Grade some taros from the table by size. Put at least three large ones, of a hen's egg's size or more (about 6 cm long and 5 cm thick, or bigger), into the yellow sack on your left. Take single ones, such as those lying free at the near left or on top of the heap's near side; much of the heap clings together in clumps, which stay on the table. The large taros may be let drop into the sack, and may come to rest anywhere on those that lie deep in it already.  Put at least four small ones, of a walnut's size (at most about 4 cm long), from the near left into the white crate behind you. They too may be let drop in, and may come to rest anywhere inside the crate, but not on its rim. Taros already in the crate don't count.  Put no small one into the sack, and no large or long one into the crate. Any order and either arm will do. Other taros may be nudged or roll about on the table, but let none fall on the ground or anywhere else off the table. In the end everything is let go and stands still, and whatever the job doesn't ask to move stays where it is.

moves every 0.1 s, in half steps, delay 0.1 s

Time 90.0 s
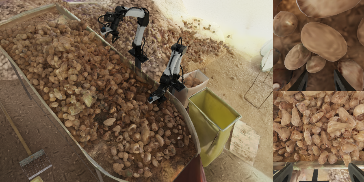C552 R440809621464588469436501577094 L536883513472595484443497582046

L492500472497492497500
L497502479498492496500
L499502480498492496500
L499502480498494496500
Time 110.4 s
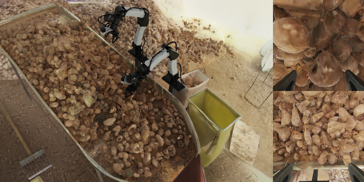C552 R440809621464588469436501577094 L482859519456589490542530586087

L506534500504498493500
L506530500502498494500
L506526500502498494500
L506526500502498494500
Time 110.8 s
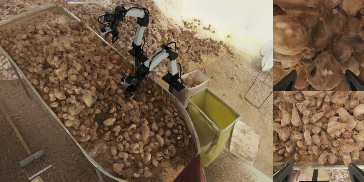C552 R440809621464588469436501577094 L482860519457590490542530586087

L506526500502498494500
L506524500502498494500
L506516500
L503506500
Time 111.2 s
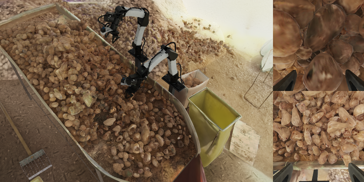C552 R440809621464588469436501577094 L482863519459591491542528586087

hold
hold
hold
L500498500500500500460
L500498500500500500460
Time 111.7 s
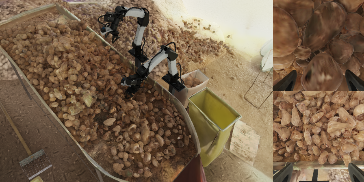C552 R440809621464588469436501577094 L483863519459591491542527587078

L500498500500500500460
L498496496499500502460
L498496496499500502460
L497496497499500502460
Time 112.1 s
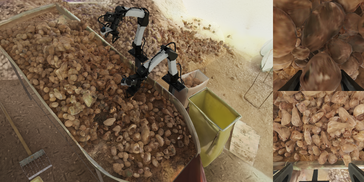C552 R440809621464588469436501577094 L483864519460591492542527587066

L497496500
L497496497
L497498497
L497496497
L498496499
L497498497
L498498499
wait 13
L501482498
L506468500
L518436500
L528404501
L558372479500488497490
L584352456500480497490
L617374430505466491490
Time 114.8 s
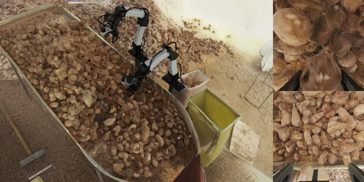C552 R440809621464588469436501577094 L485854516459591489539528588066

L642408417512458484490
L656444419517452478490
L659462427520450477490
L662480437523450480490
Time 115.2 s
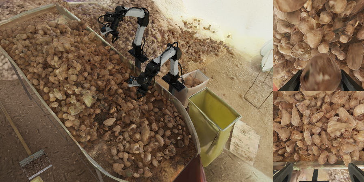C552 R440809621464588469436501577094 L504839497465591478516529594066

L660492441526448480490
L662504448529446482490
L664508455529444485490
L665510469529444488490
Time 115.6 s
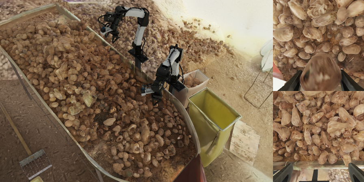C552 R440809621464588469436501577094 L529837482478594475489524597066

L667510476528444490490
L665514487529444491490
L664518495529446494490
L666522507530446497490
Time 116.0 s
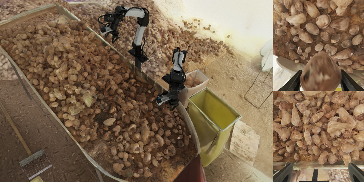C552 R440809621464588469436501577094 L557839473490597476460518590066

L664524516530446499490
L662526527530446499490
L658530535528446501490
L655536548529446504490
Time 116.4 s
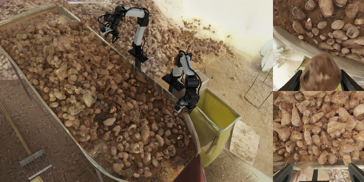C552 R440809621464588469436501577094 L586843470498598481435513575066

L653538556527446505490
L647542562526448507490
L641544567525448508490
L634552575522450508490
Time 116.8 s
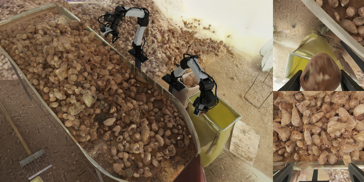C552 R440809621464588469436501577094 L614851475502599489415508553066

L630556576519450509490
L625564582518452510490
L619578588516452512490
L607594596518454513490
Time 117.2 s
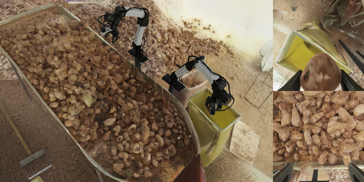C552 R440809621464588469436501577094 L639859485503600494404505528066

L596600600517456514490
L579600595515460513490
L567596590511464512490
L544584578509470511490
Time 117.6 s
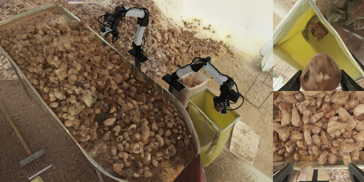C552 R440809621464588469436501577094 L658874499502600498400503504066

L530574566506476511490
L513556549506482511490
L504544538506488511490
L491532529508492512524
